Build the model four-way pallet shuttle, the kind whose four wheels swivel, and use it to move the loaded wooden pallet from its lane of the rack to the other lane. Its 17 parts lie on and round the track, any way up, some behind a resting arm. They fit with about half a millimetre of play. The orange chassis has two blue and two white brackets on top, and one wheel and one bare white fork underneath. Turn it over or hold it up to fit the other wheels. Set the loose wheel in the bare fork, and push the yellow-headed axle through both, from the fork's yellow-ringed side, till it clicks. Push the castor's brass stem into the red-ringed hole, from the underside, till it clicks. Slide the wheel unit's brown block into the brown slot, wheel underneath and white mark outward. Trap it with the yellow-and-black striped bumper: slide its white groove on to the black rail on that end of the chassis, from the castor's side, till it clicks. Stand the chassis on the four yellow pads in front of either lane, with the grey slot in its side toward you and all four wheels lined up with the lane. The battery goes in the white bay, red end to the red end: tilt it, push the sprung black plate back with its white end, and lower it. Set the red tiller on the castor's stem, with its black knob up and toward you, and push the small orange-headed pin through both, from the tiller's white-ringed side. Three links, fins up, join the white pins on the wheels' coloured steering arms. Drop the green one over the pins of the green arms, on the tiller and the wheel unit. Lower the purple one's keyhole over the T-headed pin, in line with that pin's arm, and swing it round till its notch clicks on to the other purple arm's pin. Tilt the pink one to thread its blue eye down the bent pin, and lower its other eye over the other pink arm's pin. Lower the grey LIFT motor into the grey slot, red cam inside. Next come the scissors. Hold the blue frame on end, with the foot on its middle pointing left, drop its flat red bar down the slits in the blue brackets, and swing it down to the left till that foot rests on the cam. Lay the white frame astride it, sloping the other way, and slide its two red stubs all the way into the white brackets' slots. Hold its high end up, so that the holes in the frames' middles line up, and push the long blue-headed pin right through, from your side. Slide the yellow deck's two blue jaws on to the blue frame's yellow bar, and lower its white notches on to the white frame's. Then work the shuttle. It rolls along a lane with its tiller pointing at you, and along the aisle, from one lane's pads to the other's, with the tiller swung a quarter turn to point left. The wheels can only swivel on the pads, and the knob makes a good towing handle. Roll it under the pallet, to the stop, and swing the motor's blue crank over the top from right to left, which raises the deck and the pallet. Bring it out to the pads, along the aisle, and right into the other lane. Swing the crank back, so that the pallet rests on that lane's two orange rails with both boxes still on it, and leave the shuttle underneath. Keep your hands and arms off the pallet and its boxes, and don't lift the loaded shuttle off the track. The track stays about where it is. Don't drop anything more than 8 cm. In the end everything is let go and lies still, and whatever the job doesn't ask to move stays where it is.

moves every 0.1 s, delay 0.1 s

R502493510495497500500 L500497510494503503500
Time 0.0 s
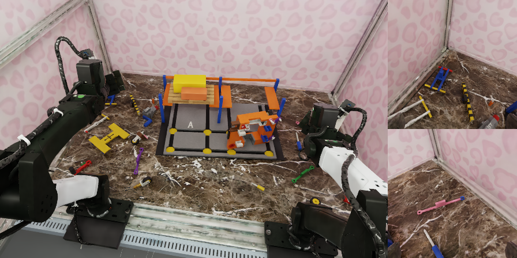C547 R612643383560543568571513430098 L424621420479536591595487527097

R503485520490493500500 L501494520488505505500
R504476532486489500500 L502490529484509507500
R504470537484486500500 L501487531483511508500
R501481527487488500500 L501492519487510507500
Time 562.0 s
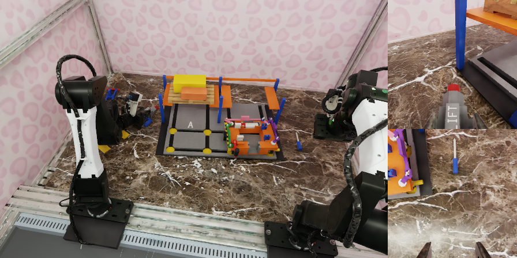C547 R598636367507591540599499484041 L452673439555526579582503442035

L501501506
L500501505
L501501505
L501500505
L501500505
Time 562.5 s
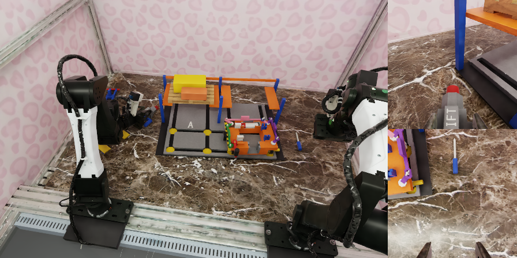C547 R598636367507591540599499484041 L453673440555527579582503442035

L500500503
hold
hold
hold
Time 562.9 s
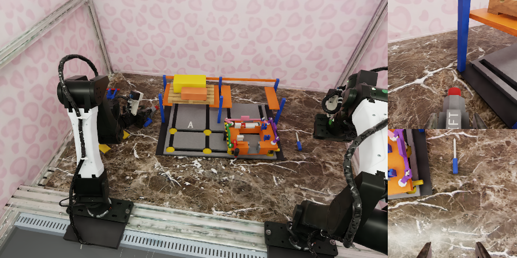C547 R598636367507591540599499484041 L453673441554526580582502443035

hold
hold
L500500500500501500465
L500500500500501500465
L500500500500500500486
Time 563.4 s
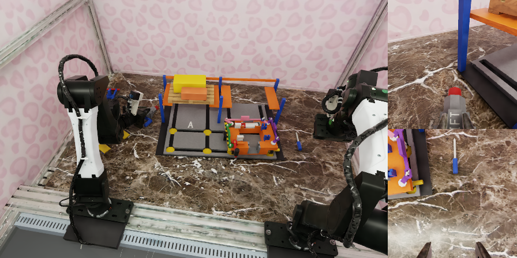C547 R598636367507591540599499484041 L453673441554526580583501444014

L500500500500500500487
L500500500500500500487
L500500500500500500487
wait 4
L499488500
L497476501
L492471505495496501490
L489467509492494502490
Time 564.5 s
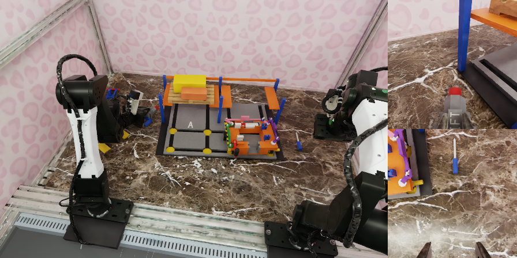C547 R598636367507591540599499484041 L453672441554528579583500444014

L483472511488491503490
L478482508484489504490
L475489500480488505490
L474491493478488506490
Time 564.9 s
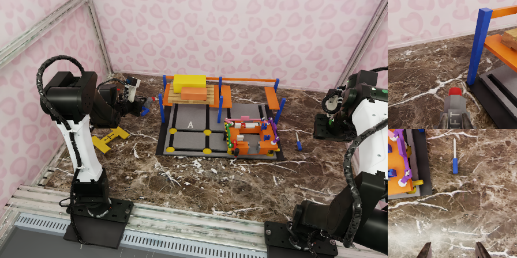C547 R598636367507591540599499484041 L449662445548536580587497450014

L474486486478488507490
L475483480479489508490
L486484473479490507490
L497486468479492506490
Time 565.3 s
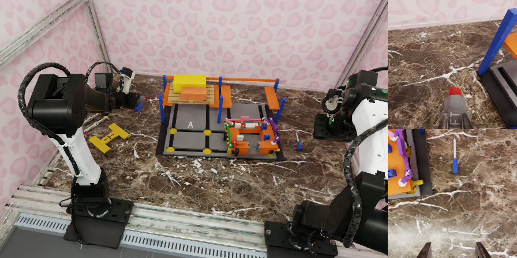C547 R598636367507591540599499484041 L443657443536553576592493461014

L511490466480493504490
L522491466482494503490
L524491465484494502490
L521488466486492502490
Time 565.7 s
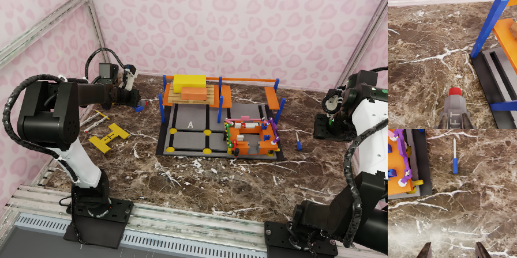C547 R598636367507591540599499484041 L448654434531568567594491466014

L515485466488491503490
L514482466489490503490
L510481465490490504490
L507481463491490505490
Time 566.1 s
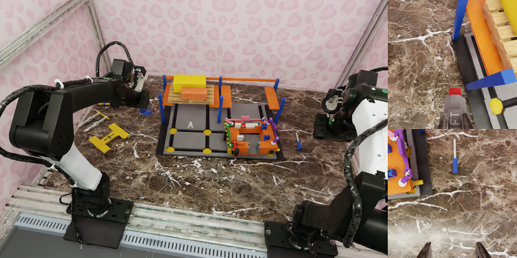C547 R598636367507591540599499484041 L457651425527576559595489470014

L503481461492490506490
L500481460493490507490
L496480459494490507490
L493480459494490508490
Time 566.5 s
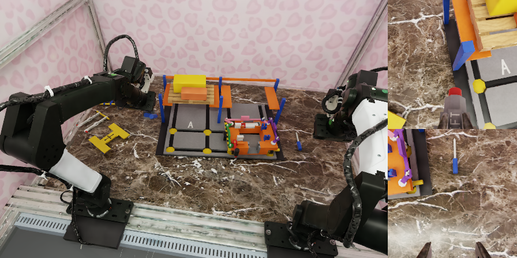C547 R598636367507591540599499484041 L462647414521582553596492475014

L489480458495490508490
L486480458496490509490
L481480458497490510490
L478479459498491511490
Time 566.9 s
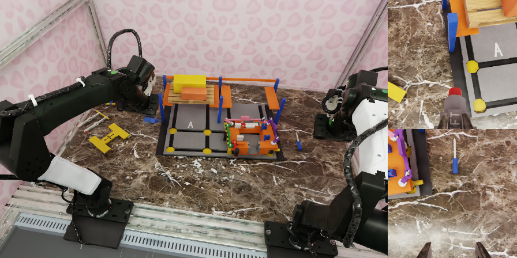C547 R598636367507591540599499484041 L464641402514585551598497479014

L478478465500490511490
L479477470502490512490
L488481486504490511490
L494485499505490510490
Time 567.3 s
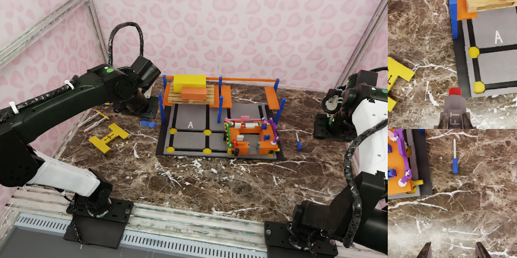C547 R598636367507591540599499484041 L464635393507586551598503482014

L497490508505490509490
L494494508504491508490
L494493506504493506490
L494491505505494505490
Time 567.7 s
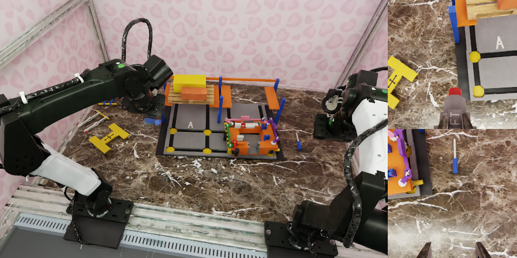C547 R598636367507591540599499484041 L467633395500585553599509487014

L496491505505495505490
L496492505505495505490
L496493505504495505490
L497492505505496505490
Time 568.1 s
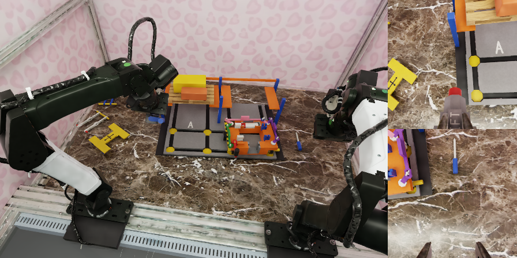C547 R598636367507591540599499484042 L469632396497583555599510489014

L497491505505496505490
L495492504505496504490
L493492504504496504490
L491492503504496504490
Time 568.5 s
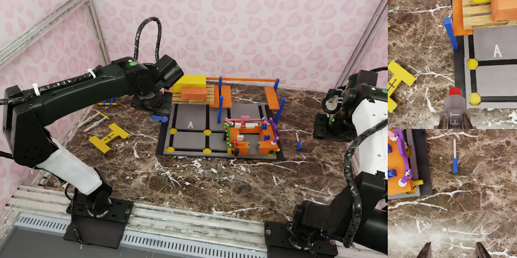C547 R598636367507591540599499484042 L471632397496582556599511490014

L490492502503497504490
L490493501503497504490
L490493501503497504490
L490494501503497504490
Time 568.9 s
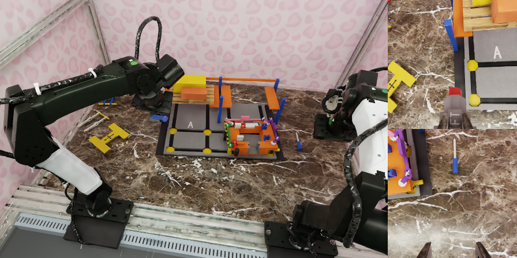C547 R598636367507591540599499484042 L471631398495582557599512491014

L490495500502498504490
L492497499501499503490
L495498498
L497498499
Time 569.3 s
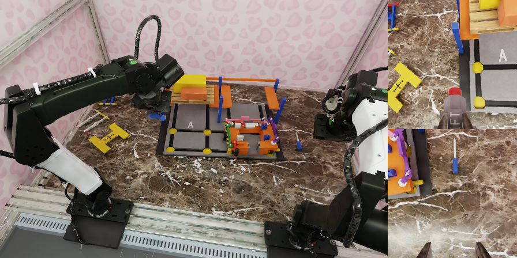C547 R598636367507591540599499484042 L470631398492581559599515493014

L499498499
hold
hold
hold
hold
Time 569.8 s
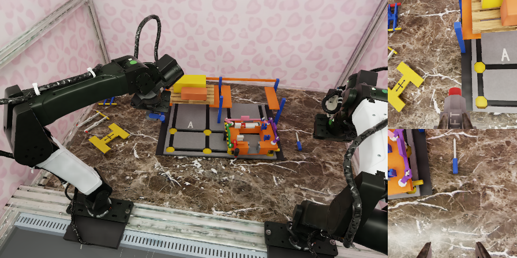C547 R598636367507591540599499484042 L469630398491581559599516494014

L512498505503499500490
L524497510505498501490
L534497514507497502490
L536501516508496503490
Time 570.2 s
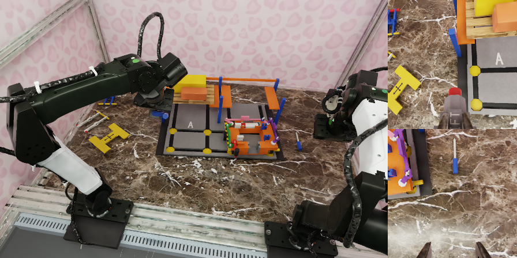C547 R598636367507591540599499484042 L473628399492578561599515493014

L536503515509495502490
L536501514510495501490
L537501513511495500490
L537501511512495500490
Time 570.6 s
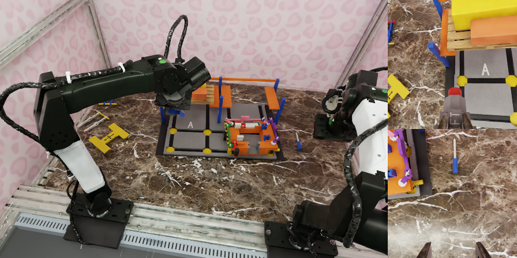C547 R598636367507591540599499484042 L486628402489574567598518496014

L537503509512495500490
L537504507512496499490
L537505505512496499490
L537506504512496499490
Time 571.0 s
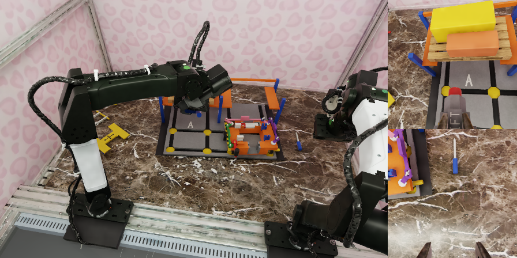C547 R598636367507591540599499484042 L499628403489566574598518499014

L537506502512496499490
L536508500512497499490
L535509497512497499490
L535509496513497498490
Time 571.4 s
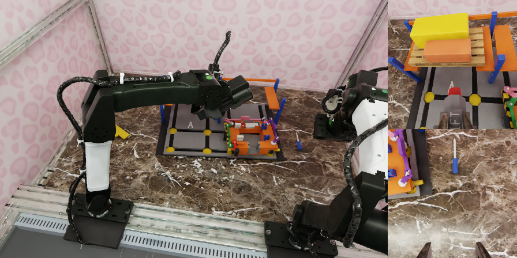C547 R598636367507591540599499484042 L511629402490559580599516501014

L535510494513498498490
L533511492513498498490
L532512491513498498490
L532512490513498497490
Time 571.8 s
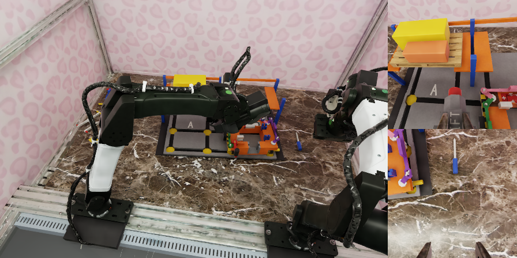C547 R598636367507591540599499484042 L523632398493550586599512502014

L531513488513499497490
L530514486513499497490
L530514484512499497490
L530514483513499497490
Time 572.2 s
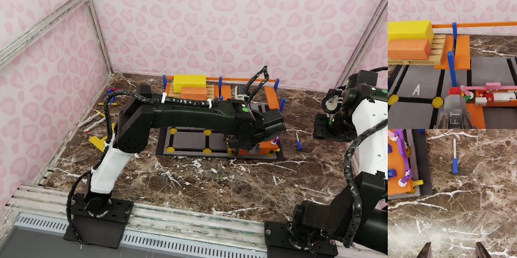C547 R598636367507591540599499484042 L534635393496541591600507501014

L527516482513500497490
L525517481513500498490
L526520489510499498490
L528522497508499499490
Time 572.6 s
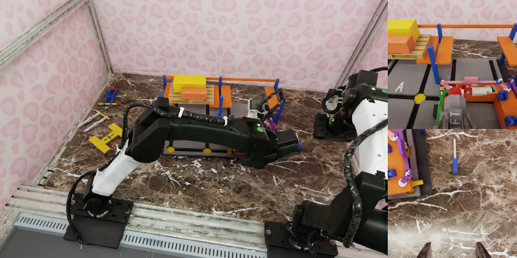C547 R598636367507591540599499484042 L544638386501533595600502499014

L525526508506498501490
L520527514505497503490
L515523515504497504490
L510522514503498505490
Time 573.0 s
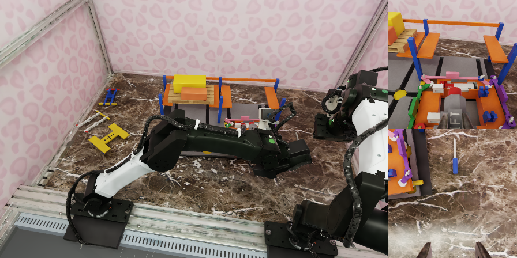C547 R598636367507591540599499484042 L554644385502529596600496499014

L506521513503498506490
L505520511503498506490
L505520509503499505490
L502519508503499506490
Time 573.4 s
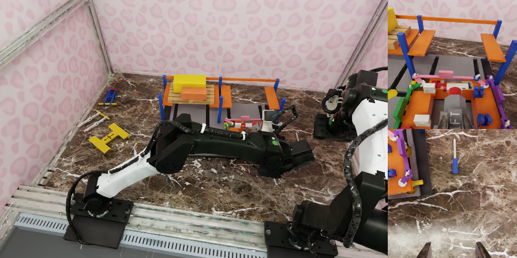C547 R598636367507591540599499484042 L558647387502528596600496499014

L499519507502499506490
L496522507502498507490
L495526507502498508490
L495528506502498508490
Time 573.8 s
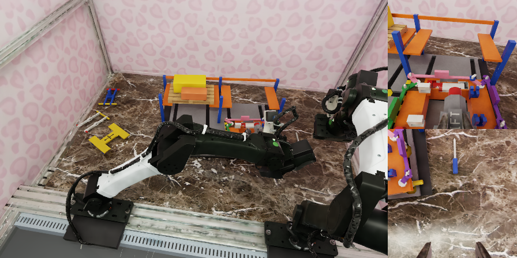C547 R598636367507591540599499484042 L559648388503528596600494499014

L495525506502498507490
L494522506502498507490
L493520506502498507490
L493519506502498507490
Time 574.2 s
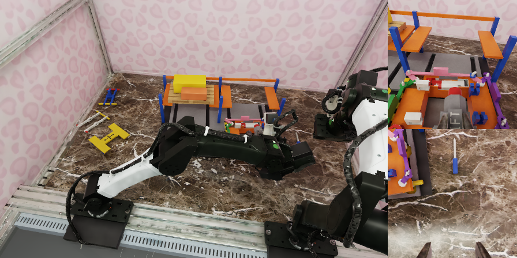C547 R598636367507591540599499484042 L560650388503528596600494499014

L493519506502498508490
L492519506502498508490
L493518505501499508490
L495513503501499506490
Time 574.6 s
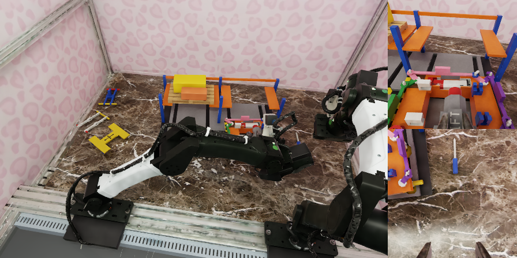C547 R598636367507591540599499484042 L558653389501527596600497500014

L499504501
L501497500
L501495499
L501494499
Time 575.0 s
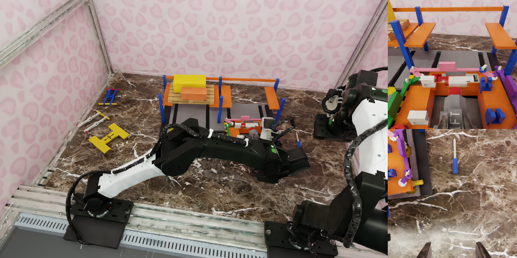C547 R598636367507591540599499484042 L557656390499526596600502501014

L501495499
L501495500
L501495500
L501496500
L500497500
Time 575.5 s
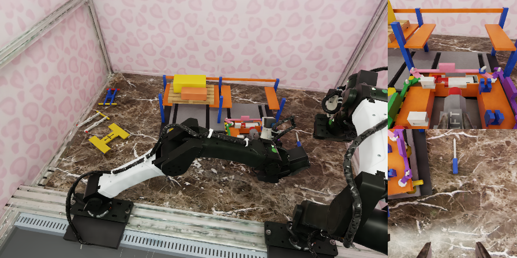C547 R598636367507591540599499484042 L558655390499526597600502501014

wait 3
L500500500
L500502500501500499490
L500504499
L499505500
L499505500
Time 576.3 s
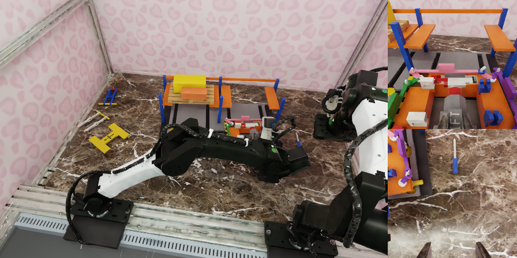C547 R598636367507591540599499484042 L558656390499526597600501501014

L499505500
L500502500
L500502500
L499502500
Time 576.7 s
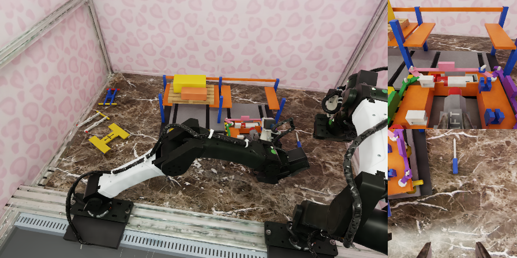C547 R598636367507591540599499484042 L558657390499526597600501501014

L499502500
L499502500
L499502500
hold
hold
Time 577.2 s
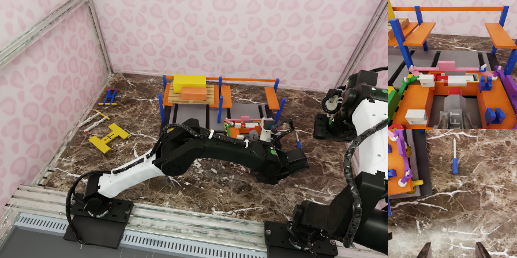C547 R598636367507591540599499484042 L557657390499525597600501501014

hold
hold
hold
L500499499
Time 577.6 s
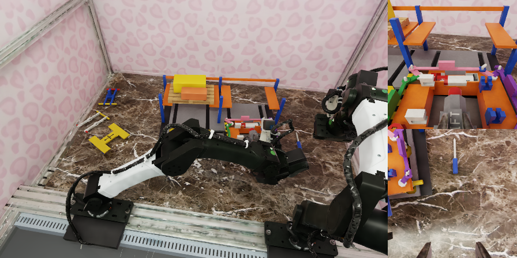C547 R598636367507591540599499484042 L557658390499525597600501501014

L501499497
L501500498
hold
L501501499
L501501499
L501502499
L501503499
L501503499
L501504499
L501504499
L501504499
L501504499
L501504499
L501504499
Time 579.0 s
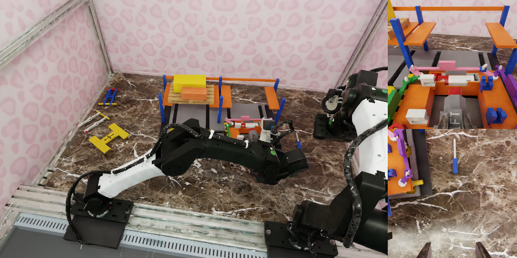C547 R598636367507591540599499484042 L557658390499525597600501501014

L501504499
L501504499
L501504499
L501503499
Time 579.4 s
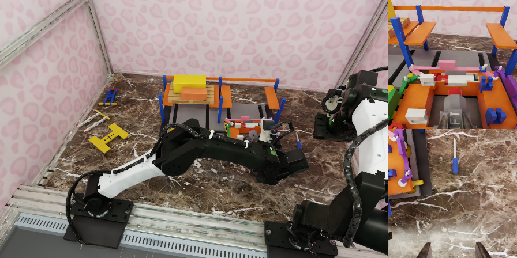C547 R598636367507591540599499484042 L557658390499525597600500501014

L501503499
L501502499
hold
hold
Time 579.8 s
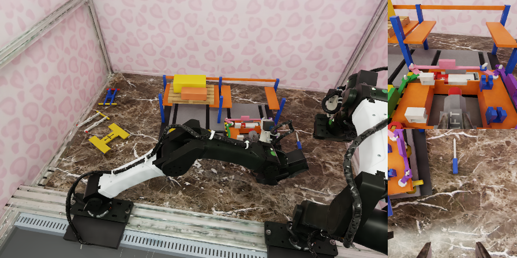C547 R598636367507591540599499484042 L557658390499525597600500501014

hold
L500501499
hold
L500502500
L500503500
L500503500
L500502500
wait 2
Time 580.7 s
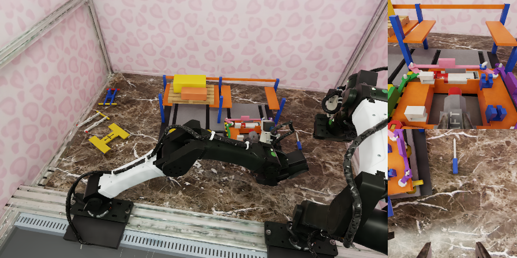C547 R598636367507591540599499484042 L557659389499525597600501501014

hold
L500502500
L500503500
L500504500
L500505500
L500505500
L500504500
L500504500
L500504500
L500504500
L500504500
L500504500
L500504500
L500504500
L500503500
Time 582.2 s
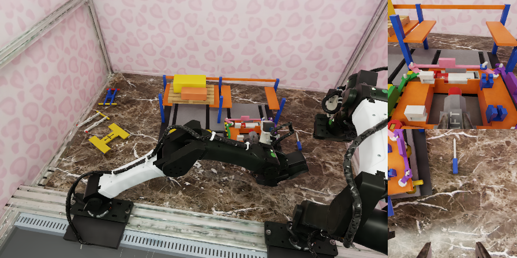C547 R598636367507591540599499484042 L557659389498524597600500502014

L500503500
L500503500
L500503500
L500503500
L500503500
L500502500
L500503500
L500503500
L500502500
L500502500
L500502500
L500502500
L500502500
L500502500
L500502500
L501501500
hold
L501501499499502501490
L502501498
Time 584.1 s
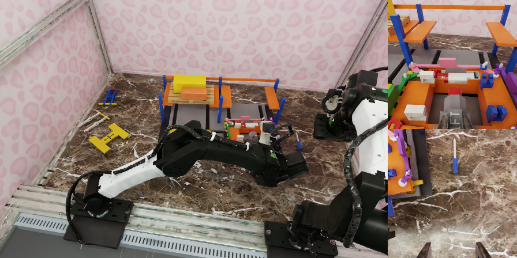C547 R598636367507591540599499484042 L557659389498524597600500502014

L501501498499502500490
L501500498498502500490
L500495501
L499484504502498498490
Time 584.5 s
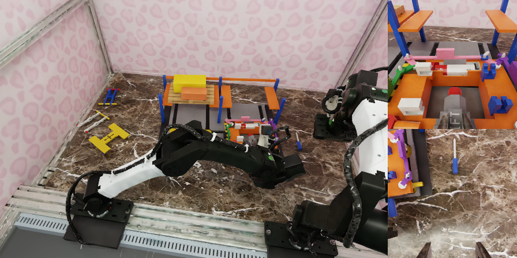C547 R598636367507591540599499484042 L557664389500528596600502499014

L499483505502498499490
L500483504502497500490
L502482501504497500490
L503483500505497500490
